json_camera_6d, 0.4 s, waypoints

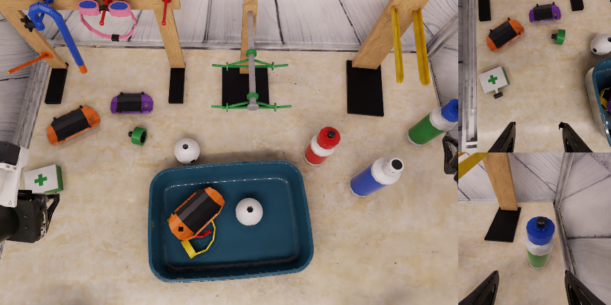R 485 -21 626, 1 -67 74, 100 4 2, 72. L -330 79 534, 5 -22 97, 99 10 -3, 51. Camera 754, 0 -34 -94
{"right": {"position": [0.485, -0.021, 0.626], "rotation": [0.045, -0.737, -0.674, 0.999, 0.041, 0.022], "gripper": 0.072}, "left": {"position": [-0.330, 0.079, 0.534], "rotation": [0.091, -0.970, -0.227, 0.994, 0.101, -0.032], "gripper": 0.051}}

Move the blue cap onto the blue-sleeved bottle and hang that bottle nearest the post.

{"right": {"position": [0.492, -0.043, 0.627], "rotation": [0.041, -0.716, -0.697, 0.998, 0.062, -0.004], "gripper": 0.071}, "left": {"position": [-0.330, 0.080, 0.534], "rotation": [0.091, -0.969, -0.228, 0.994, 0.101, -0.033], "gripper": 0.051}}
